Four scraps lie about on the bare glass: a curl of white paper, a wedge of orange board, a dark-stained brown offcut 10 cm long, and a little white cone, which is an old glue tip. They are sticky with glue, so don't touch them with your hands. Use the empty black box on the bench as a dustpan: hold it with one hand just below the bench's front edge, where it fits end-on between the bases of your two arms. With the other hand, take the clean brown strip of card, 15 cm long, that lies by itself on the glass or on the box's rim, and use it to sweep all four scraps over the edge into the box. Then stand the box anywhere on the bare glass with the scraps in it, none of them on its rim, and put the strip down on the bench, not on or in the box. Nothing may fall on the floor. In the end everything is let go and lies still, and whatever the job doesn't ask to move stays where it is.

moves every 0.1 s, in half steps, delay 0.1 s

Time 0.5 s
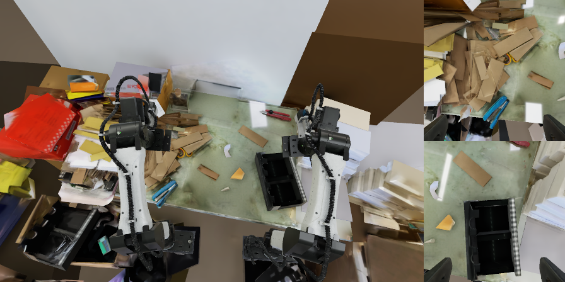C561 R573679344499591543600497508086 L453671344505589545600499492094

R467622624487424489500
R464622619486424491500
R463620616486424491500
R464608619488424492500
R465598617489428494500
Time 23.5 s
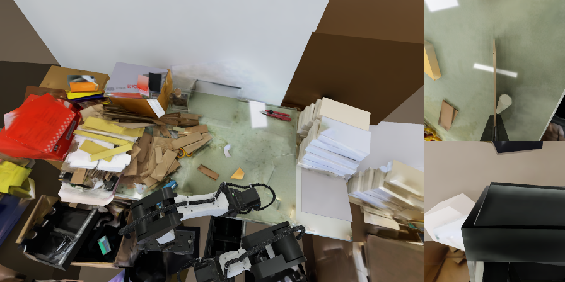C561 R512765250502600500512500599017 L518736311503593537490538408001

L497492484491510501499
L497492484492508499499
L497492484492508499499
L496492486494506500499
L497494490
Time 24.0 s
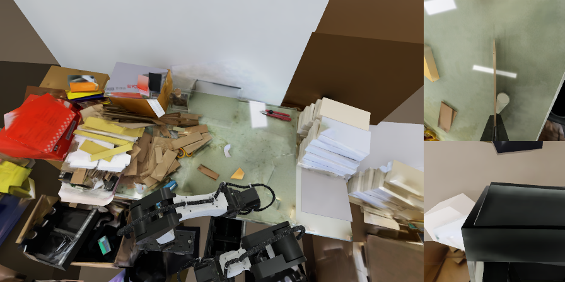C561 R512765250502600500512500599017 L518736310504593536488536407001

L498496495
hold
hold
L503498503
L503498503
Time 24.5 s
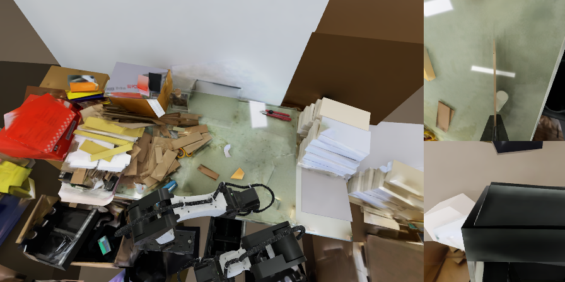C561 R512765250502600500512500599017 L517735308504594533486534407001

L503498503
L503498503
L503498503
L503498503
L503498503
L504498501
L500498494
L496500486500496500499
L493500466496496501499
L487502453493494502499
L481504446486496504499
L476506449481494506499
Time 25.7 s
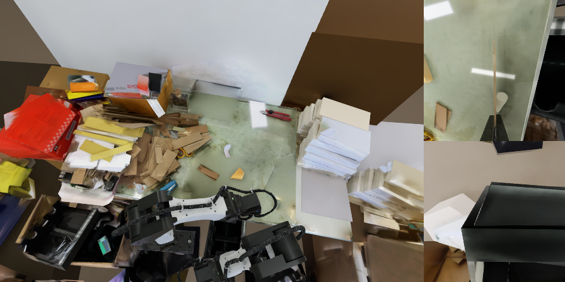C561 R512765250502600500512500599017 L518734304507594533484533407001

L472508454480494510499
L472506454481494512499
L475488462485498512499
L479468469488500509499
L499442497494506504499
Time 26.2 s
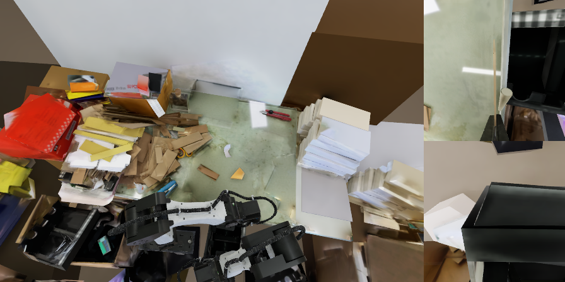C561 R512765250502600500512500599017 L515734296502597524483524405001

L518424521496514499499
L543436564501528498499
L555456596503540499499
L567482622506548502499
L579504630506556502499
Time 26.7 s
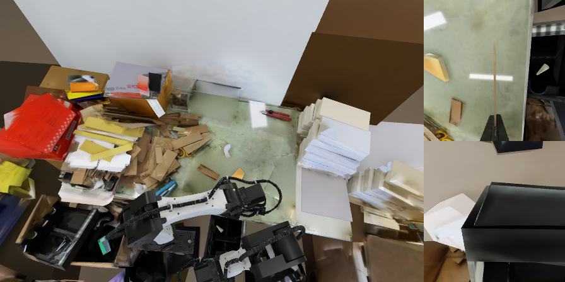C561 R512765250502600500512500599017 L521721306508596525474527407001

L590512636506560500499
L600508644508562494499
L605504648510560491499
L605506648510558491499
L589520627508546490499
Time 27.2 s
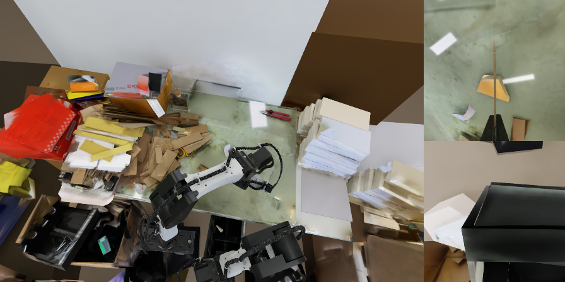C561 R512765250502600500512500599017 L536722333514596525448529420001

L573534605508538490499
L543556558505524493499
L526568528503514492499
L509566505500506494499
L494568494
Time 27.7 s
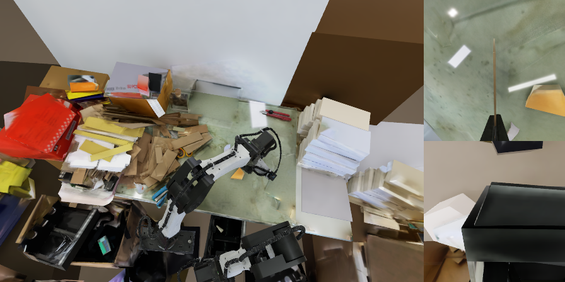C561 R512765250502600500512500599017 L545726348521594527437534431001

L483552483
L480530478499500496499
L473508469501490492499
L462496459501480492499
L449498441500458494499
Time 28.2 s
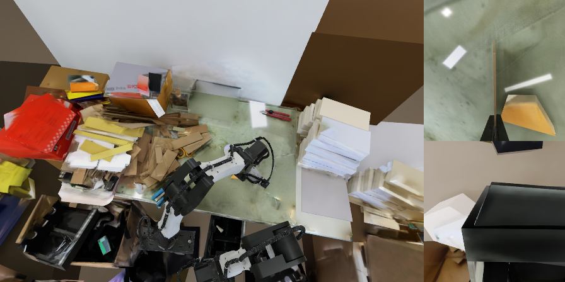C561 R512765250502600500512500599017 L539736343520595525436532430001

L447498428502442494499
L449498416504430495499
L450500414506422496499
L456500414506422496499
L459502413504426499499
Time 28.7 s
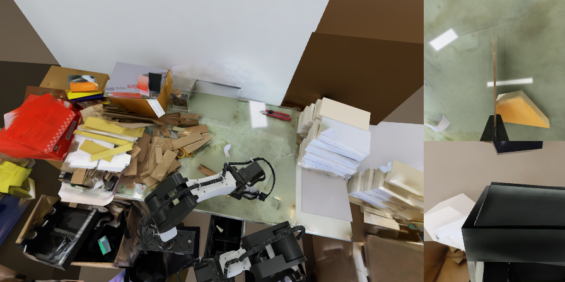C561 R512765250502600500512500599017 L529735323514595529461532414001

L467504431504444501499
L473506450503462503499
L475506481502472505499
L475506498502480505499
L479504505502486505499
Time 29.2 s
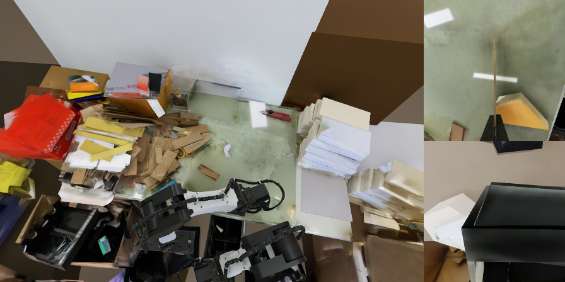C561 R512765250502600500512500599017 L528735310508595531481532407001

L483504507504490506499
L483504505504492506499
L485504505505494504499
L486504504503496503499
L489504502
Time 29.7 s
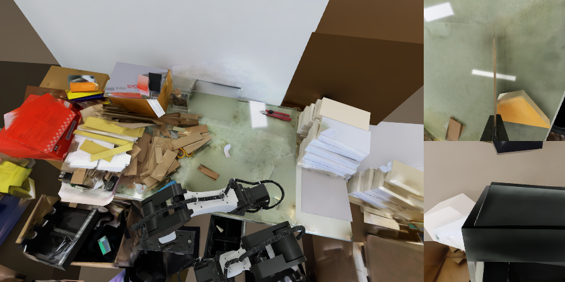C561 R512765250502600500512500599017 L526735311506594533485533407001

L495500502
hold
hold
hold
hold
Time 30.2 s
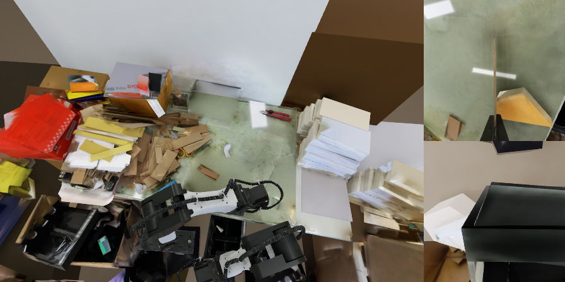C561 R512765250502600500512500599017 L525735311505594533485534407001

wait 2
L499502491
L497500484
L491500467497504501499
L488500449497508501499
L487500440493506502499
L485502441490504503499
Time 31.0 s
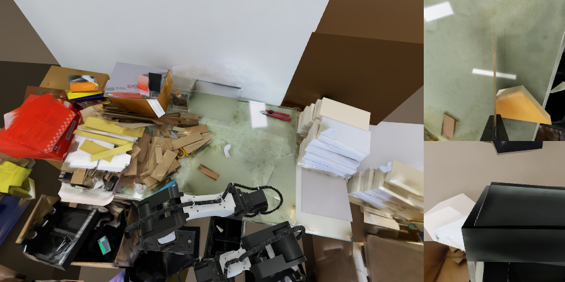C561 R512765250502600500512500599017 L524735306506594533482533407001

L488502449486500504499
L488504451482500504499
L488502451479498505499
L486498448479500505499
L488480455483502505499
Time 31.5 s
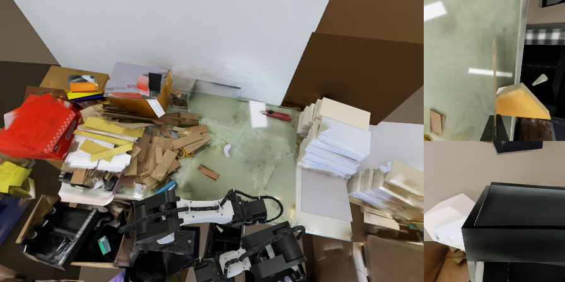C561 R512765250502600500512500599017 L521735299504596529481529406001

L493462461486502504499
L498440493489502500499
L508422520492500497499
L498434565498492495499
L482454600499486496499
